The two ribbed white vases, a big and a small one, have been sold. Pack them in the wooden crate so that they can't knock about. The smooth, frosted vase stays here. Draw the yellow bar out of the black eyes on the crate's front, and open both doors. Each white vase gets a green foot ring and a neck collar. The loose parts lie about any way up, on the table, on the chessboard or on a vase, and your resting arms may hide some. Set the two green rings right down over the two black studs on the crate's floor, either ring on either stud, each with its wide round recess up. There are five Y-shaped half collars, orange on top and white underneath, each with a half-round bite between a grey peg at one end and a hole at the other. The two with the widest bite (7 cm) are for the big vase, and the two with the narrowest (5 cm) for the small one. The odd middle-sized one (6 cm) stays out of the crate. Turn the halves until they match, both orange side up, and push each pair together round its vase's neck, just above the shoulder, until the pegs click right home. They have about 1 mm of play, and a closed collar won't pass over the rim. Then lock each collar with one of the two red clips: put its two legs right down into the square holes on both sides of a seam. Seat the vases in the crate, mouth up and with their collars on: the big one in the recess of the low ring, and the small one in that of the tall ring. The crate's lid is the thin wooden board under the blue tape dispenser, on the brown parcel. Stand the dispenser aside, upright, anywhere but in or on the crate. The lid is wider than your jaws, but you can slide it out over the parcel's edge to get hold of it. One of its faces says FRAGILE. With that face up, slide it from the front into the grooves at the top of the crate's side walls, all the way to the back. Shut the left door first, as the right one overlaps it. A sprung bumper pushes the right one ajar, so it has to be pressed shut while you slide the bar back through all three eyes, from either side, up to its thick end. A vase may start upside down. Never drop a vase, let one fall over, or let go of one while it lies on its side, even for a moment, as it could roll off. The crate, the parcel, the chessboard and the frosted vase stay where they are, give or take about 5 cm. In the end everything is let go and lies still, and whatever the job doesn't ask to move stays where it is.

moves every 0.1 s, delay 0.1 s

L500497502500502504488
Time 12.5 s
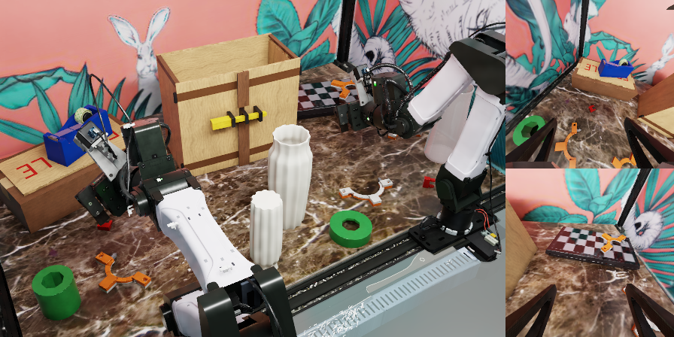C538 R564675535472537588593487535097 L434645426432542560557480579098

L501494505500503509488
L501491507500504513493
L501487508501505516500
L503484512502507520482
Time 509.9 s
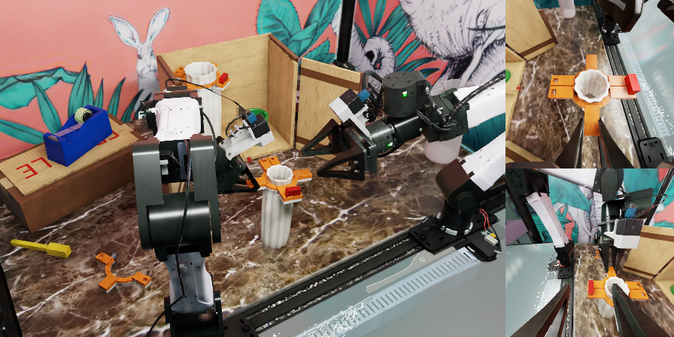C538 R526639428408519465464498593059 L501657436566571523536497407020

L496504502500499502522
L496504500499500502516
L498504497
L495498494498502502500
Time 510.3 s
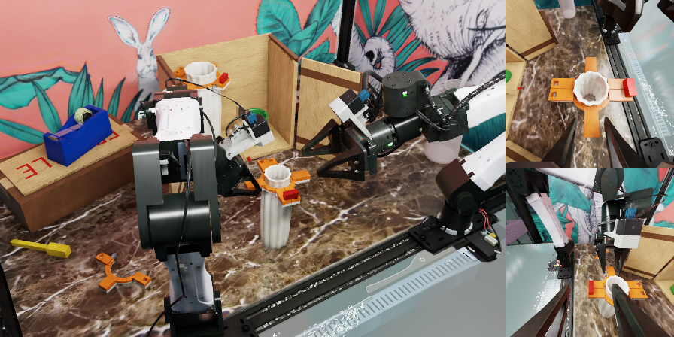C538 R526639428408520465464498593059 L501657436566571524536498407040

L492493492498502501500
L488486491497502501500
L486484489497501501500
L485480488497501501500
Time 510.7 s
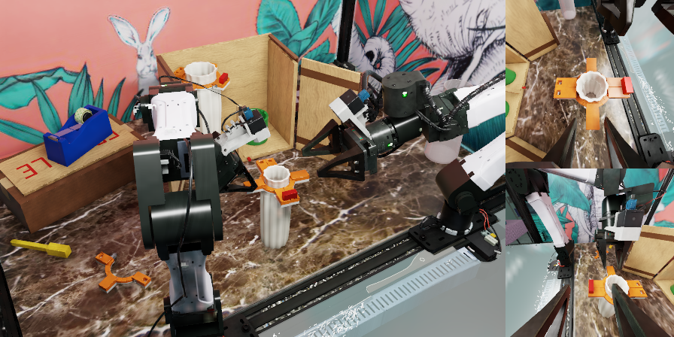C538 R526639428408520465464498593059 L499653436566571524535499406040

L485477488498501500500
L487480491498500500500
L491486492
L496495492496500500500
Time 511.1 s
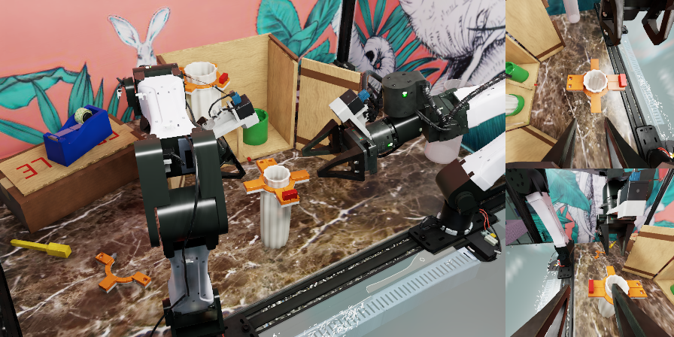C538 R526639428408520465464498593059 L494645435565572527536502407040

L498499493496500499500
L499501494496500499500
L499501495
L499501496
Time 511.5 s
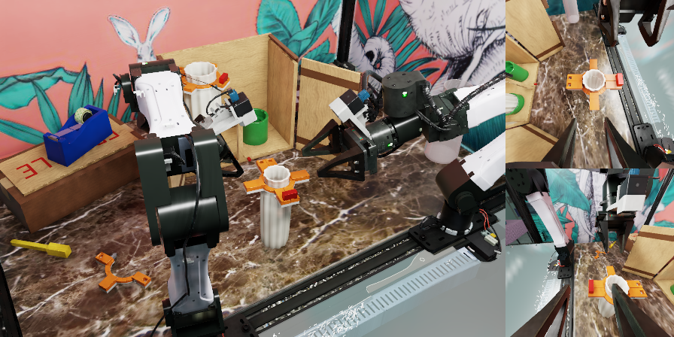C538 R526639428408520465464498593059 L493644434565572526536501407040

L499501496
L499501496
L499501497
L499501497
L499501497
L499501497
L499501497
L499500497
L500500498
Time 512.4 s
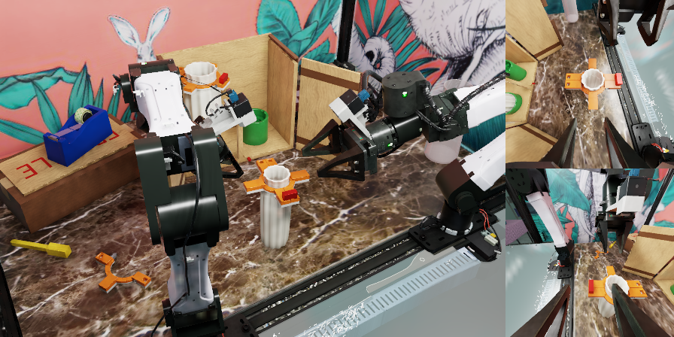C538 R526639428408520465464498593059 L493645434565572524536499407040

hold
hold
hold
R500502499502496498508 L500496501499498500506
R500503499504492496508 L500492502498495499506
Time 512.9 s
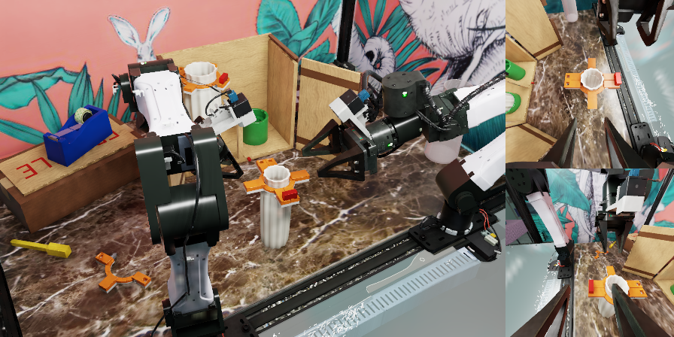C538 R527639428408520465464498593062 L493645434565572524536499407042

R500504497505488495505 L499489504498493498500
R500500494506485494500 L500488504497492497500
R498499500505481494500 L496480512498489496514
R495501508504478492500 L492472519499486495514
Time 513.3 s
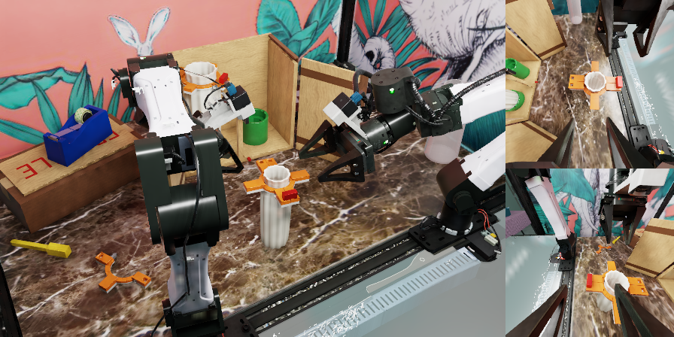C538 R526642430414529458455496589067 L493641435565571528542497409051

R496502508503480493500 L491474519500488496507
R498502504502481494500 L488479521501488496517
R500501502502482496500 L485482522501489497517
R497499507502483496500 L481481526503488497510
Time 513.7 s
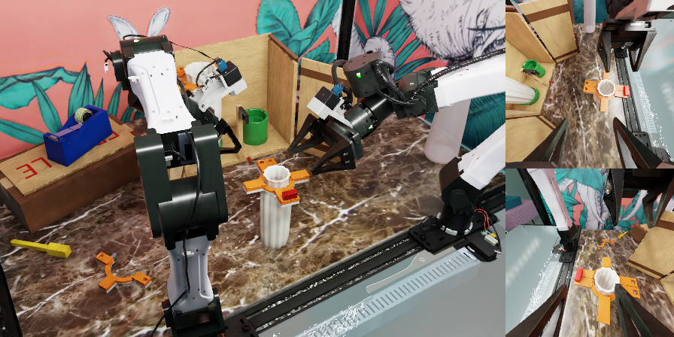C538 R523644436422536449445498584067 L489633441563569536551498414070

R494500512502485496500 L480478529504488498500
R495502511503484495500 L476480530504487497517
R496504510503483494500 L471480532504486497517
R497505511504483493500 L467482533504486497510
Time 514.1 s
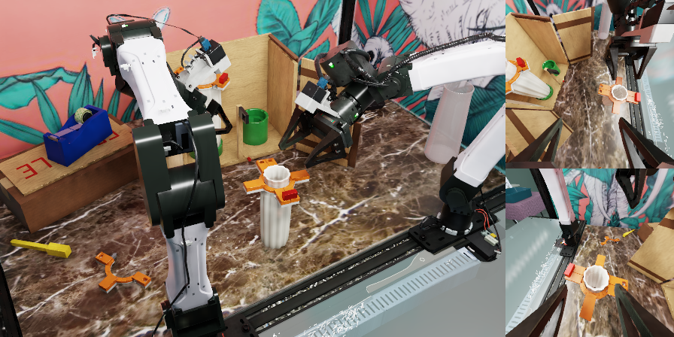C538 R519645442430542443436498577067 L483627449560566545561499421087

R501505506502486494500 L475487525504489498500
R503502501501487496500 L473490523504490498500
R503499498500489497500 L469492522504489498500
R499495499500489498500 L460491527504487498500
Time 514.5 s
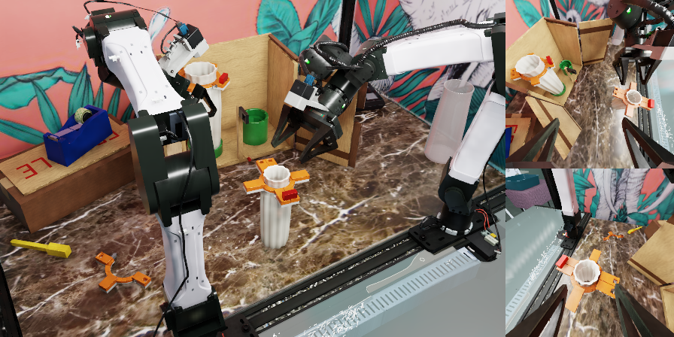C538 R517647447439549437427497569067 L473623457555563554571499429092

R499495499499492498500 L469493522504490499500
R502498497498494497500 L468495521504491500500
R505500495497496497500 L465497519504491500500
R504500495496497497500 L457498522505490500500
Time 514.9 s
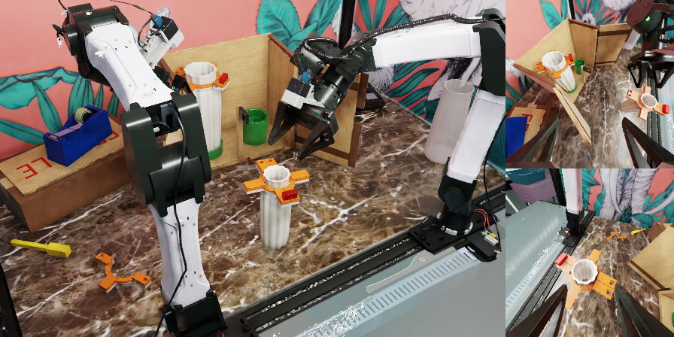C538 R517646448443550436424496565067 L462622462550561561578499437092

R502499496496498498500 L465500518504492500500
R502499496496498498500 L466502516504493501500
R501499496496498498500 L464503515505493501500
R501499496496498498500 L456504516505491501500
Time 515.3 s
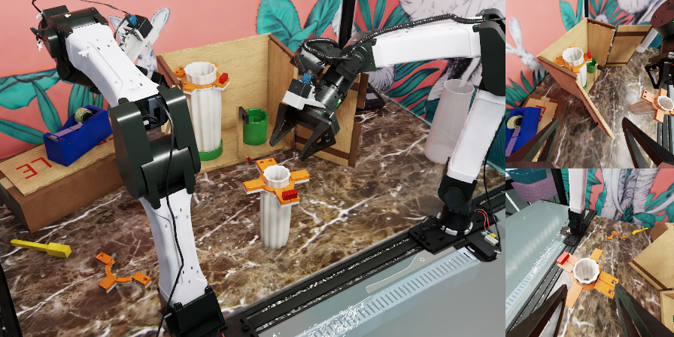C538 R517646447443551435424496564067 L452623465546560565582498443092

R501499496496498498500 L464504515505493501500
R501499496496498498500 L464506514504494502500
R502499496496498498500 L463507514504494502500
R502499496496498497500 L456509514505493502500
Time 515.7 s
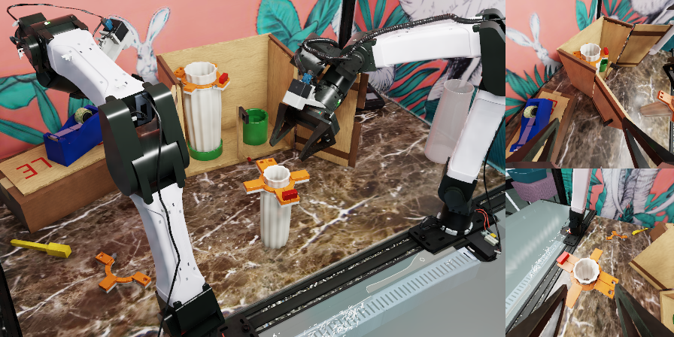C538 R517646448443551435423496564067 L441626468541559569586498450092

R501499496495498497500 L464509512504494502500
R501498496495499497500 L465512511504495502500
R501498496496499498500 L464513512504495502500
R501497496496499498500 L457515513504494503500
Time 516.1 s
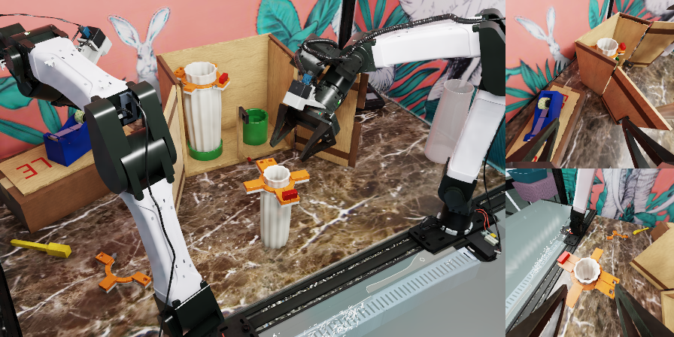C538 R517647447443551435423496564067 L430630470537558572590498455092

R501497496496499498500 L464513511503495503500
R501497496496499498500 L466516512503496503500
R501497496496499498500 L466517512503496503500
R501497496496499498500 L461521514503496503500
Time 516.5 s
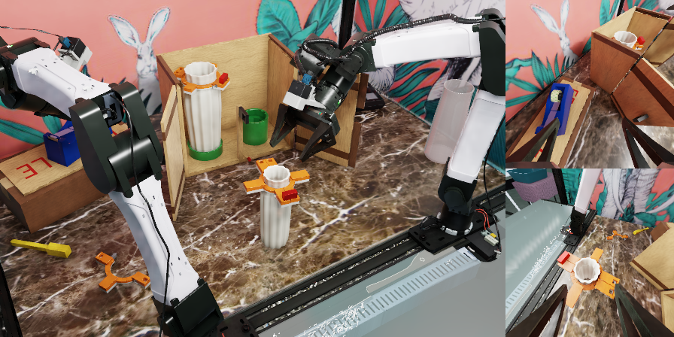C538 R517647447443551435423496564067 L420636472534558574592498460092

R500498497496499498500 L467518511503497503500
R500498498497499499500 L469521512501497503500
R499499499 L471523513501498503500
L469525515501498503500
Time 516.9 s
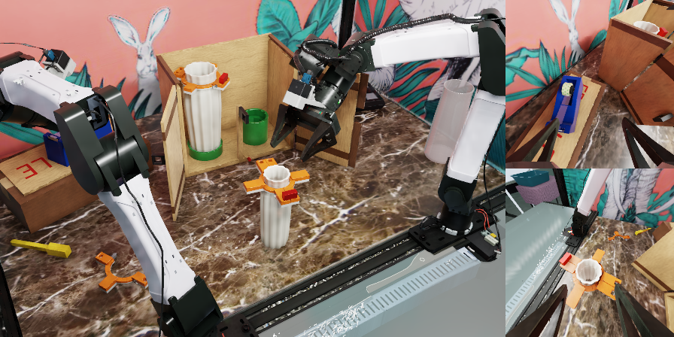C538 R518646447444550433423498563067 L411643474532558575593497463092

L473524512500498503500
L477523511500499503500
L480517512500499504500
L480515513500500505500
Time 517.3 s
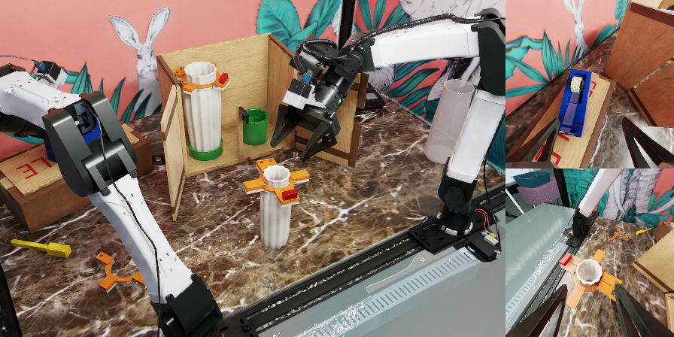C538 R517646447445549433423499563067 L404651478532558575593495465092

L482516511500499504500
L486516508499499503500
L489515507499499503500
L488512508499499504500
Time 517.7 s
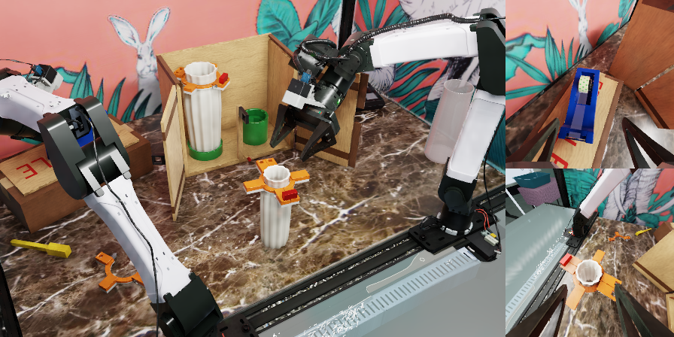C538 R517646447445549433422499563067 L401654480532558575593495464092

L487511509500499504500
L488511509500500504500
L489511508499500504500
L492509506500500503500
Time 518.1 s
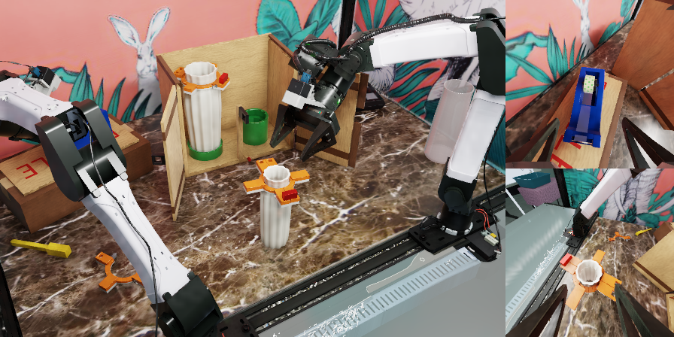C538 R517646447445549433422499563067 L399655482531558576593497464092

L497507504
L498506503
L498506503
L498506503
L498506503
L498506503
L498506502
L497506501
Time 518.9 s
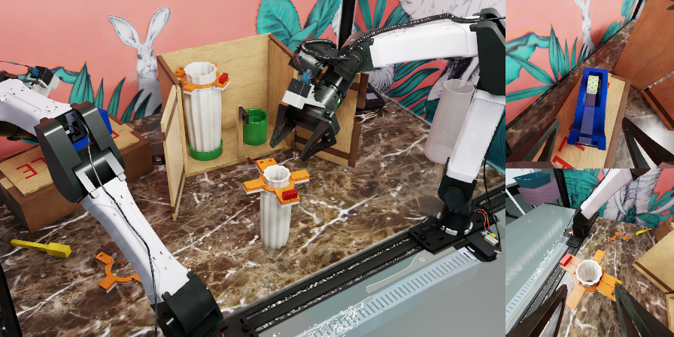C538 R517646447445549433422499563067 L398656483530558576593498464092

L498506500
L498505500
L499505500
L499505500
L499505500
L499505500
L499505500
L499505500
L499505500
L499505500
L499505500
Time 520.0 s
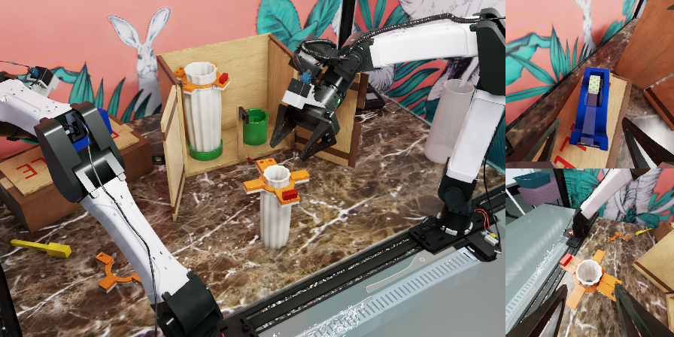C538 R517646447445549433422499563067 L398656483530558576593499464092

L500504500
L500503500
L500503500
hold
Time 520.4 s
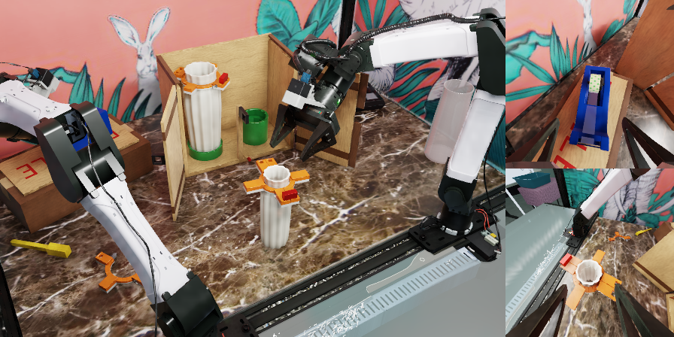C538 R517646447445549433422499563067 L397657483529558576594499465092

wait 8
R494507494501502498500
R488514489501503497500
R485518487502504496500
R486523486502503496500
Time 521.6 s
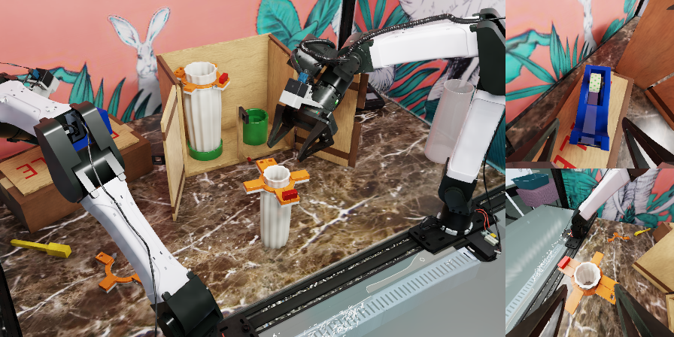C538 R515647444444549433423500564067 L397657483529559576594499465092

R488523488502503496500
R489521489502502498500
R491517491503502499500
R493514492503501499500
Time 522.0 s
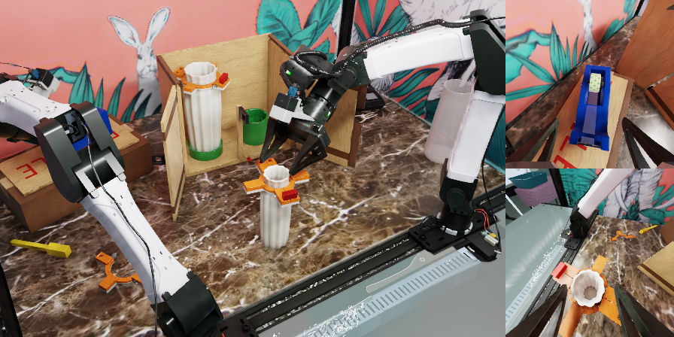C538 R512651441445551433424503565067 L397657483529559576594499465092

R494512494503501499500
R495512495
R497513495
R498513494
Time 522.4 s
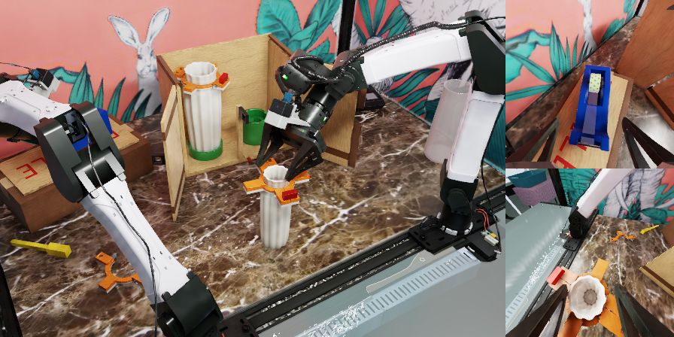C538 R510652439445551434424503565067 L397657483529559576594499465092

R499504495501499502500
R499495497500498504500
R499495499500498504500
R500496498501498504500
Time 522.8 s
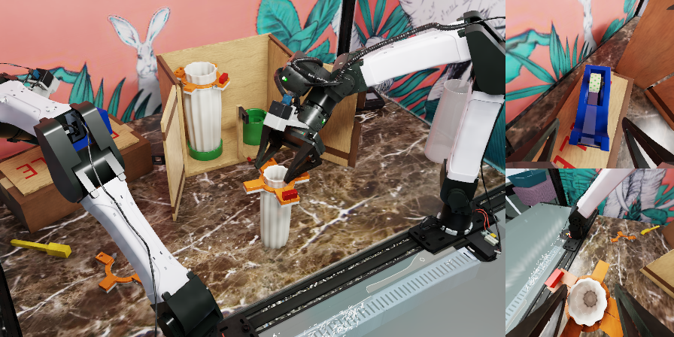C538 R510653438445551433424502565067 L397657483529559576594499465092

R499496498501499503500
R499497498501499503500
R499497499501499503500
R499497499501499503500
R499497499501499503500
R499497499501499503500
R499497499501499503500
R499497499501499503500
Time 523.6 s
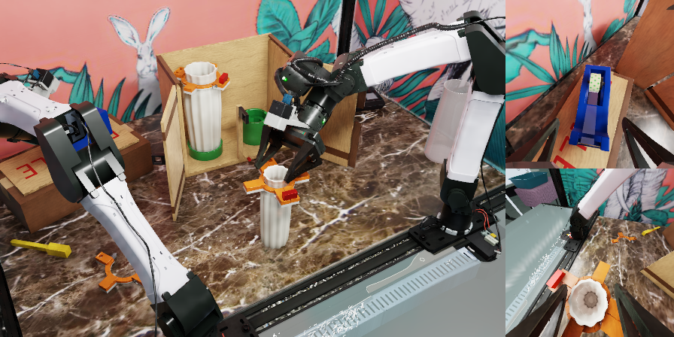C538 R510652438445550433423503564067 L397657483529559576594499465092

R500498499
hold
hold
hold
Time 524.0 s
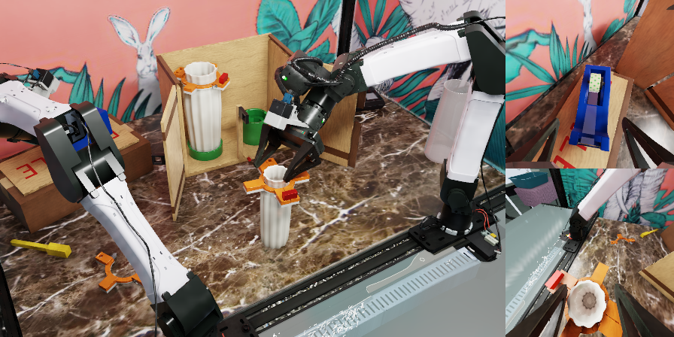C538 R509652438445549433423501564067 L397657483529559576594499465092

hold
hold
hold
hold
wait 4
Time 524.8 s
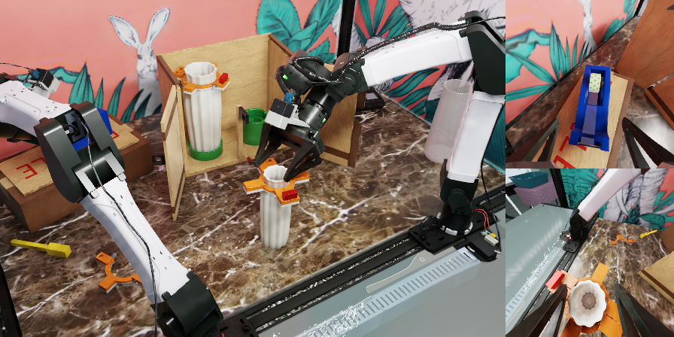C538 R510651438444549433423500564067 L397657483529559576594499465092

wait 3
R500503501501500498500
R501506501501500497500
R500503501501500498500
R499499500500500500500
hold
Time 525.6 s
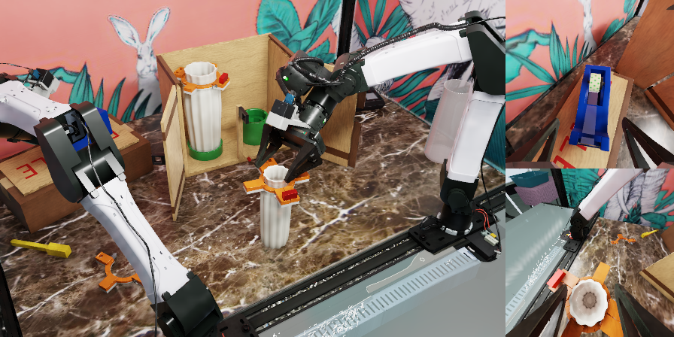C538 R510652438445549433423500563067 L397657483529559576594499465092

hold
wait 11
R500500500500501500468
R501501500500501499468
R502494500500500499482
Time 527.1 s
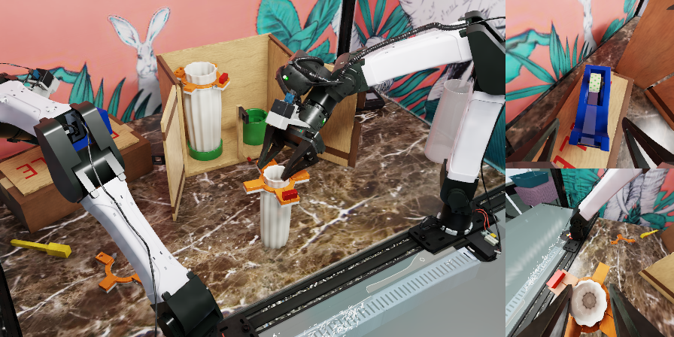C538 R510651438445549433423500563044 L397657483529559576594499465092

R503488500
R503478500501500500500
R504472500501501501500
R505473500501501501500
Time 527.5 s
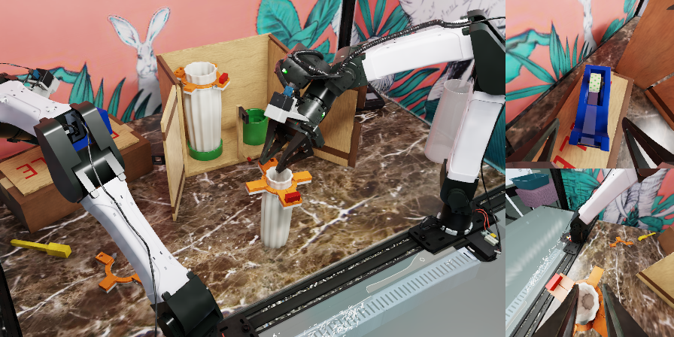C538 R509647438444548433423499563035 L397657483529559576594499465092

R506475500501501501500
R505488500
R505501500500500497500
R504509500500500495500
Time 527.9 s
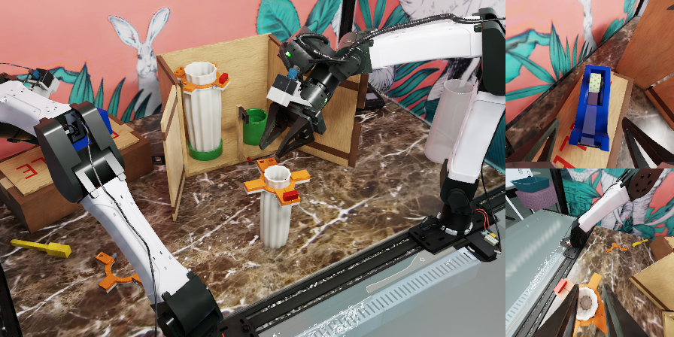C538 R509640438442547433423496563035 L397657483529559576594499465092

R503512500500500495500
R502512500500500495500
R501511500500500496500
R502511500500500496500
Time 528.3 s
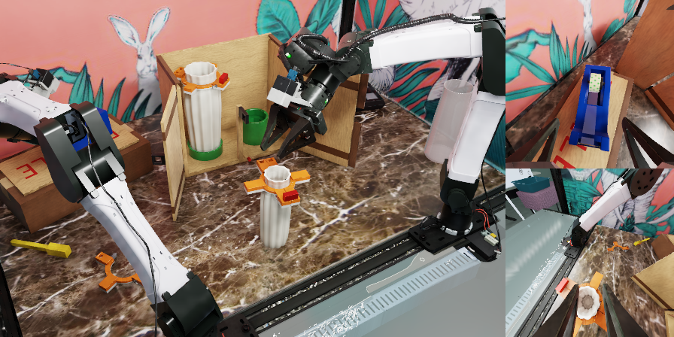C538 R509640438443548433423497563035 L397657483529559576594499465092

R502510500500500497500
R502509500500500497500
R502510500500500497500
R502510500500500497500
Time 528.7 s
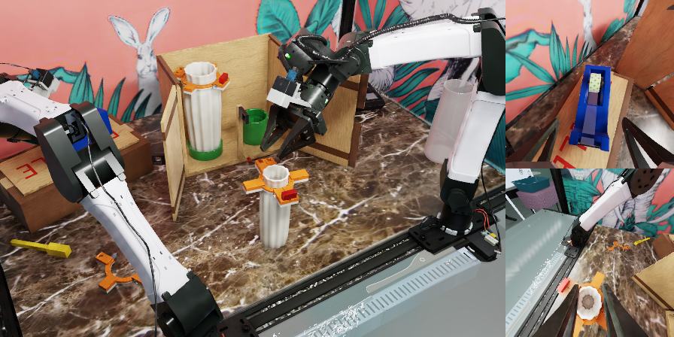C538 R509640438443548433423497563035 L397657483529559576594499465092

R502510500500500497500
R502509500500500497500
R502510500500500497500
R502509500500500497500
R502509500500500497500
R502509500500500497500
R502509500500500497500
R501507500
R501502500500500499500
R500499500500500500500
R500498500
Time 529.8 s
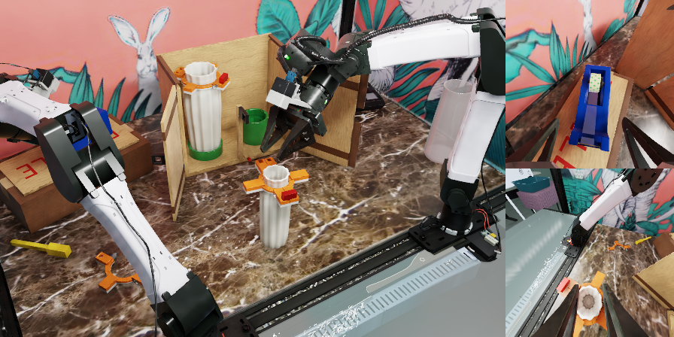C538 R509641438444548433423498563035 L397657483529559576594499465092

R500498500
R500498500
R500498500
R500498500
R500498500
R500498500
R500498500
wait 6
R499507501501501500516
R499516502501501498516
R498521501502501498525
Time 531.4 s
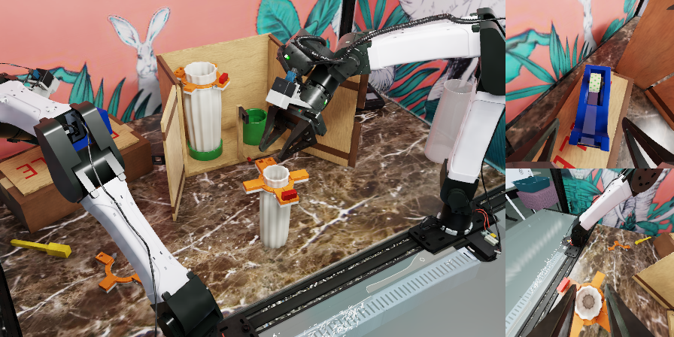C538 R509641438444548433423498563046 L397657483529559576594499465092

R499526501502501497517
R499528501502501496510
R498528501501501496500
R499529501501501496500
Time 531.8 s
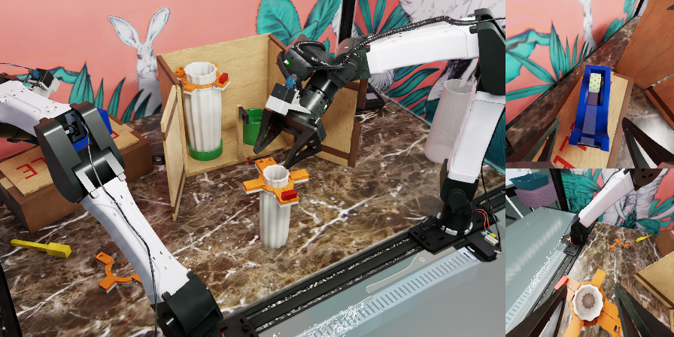C538 R509644438444549433423499564067 L397657483529559576594499465092

R500530500501501497500
R500524500
R499520500
R498517501
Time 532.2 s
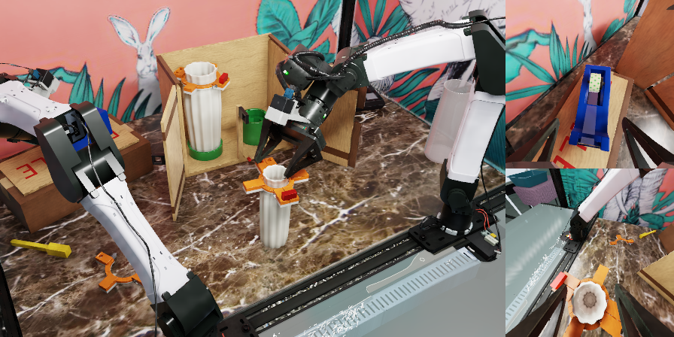C538 R510649438444550434423499564067 L397657483529559576594499465092

R499519501
R500521501
R501521501500500497500
R501521501500500496500
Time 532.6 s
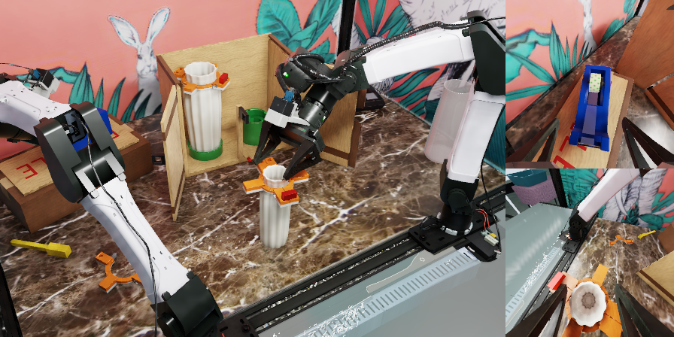C538 R509650438444550434423499564067 L397657483529559576594499465092

R502515500499500497500
R503510500
R503509499
R503509500
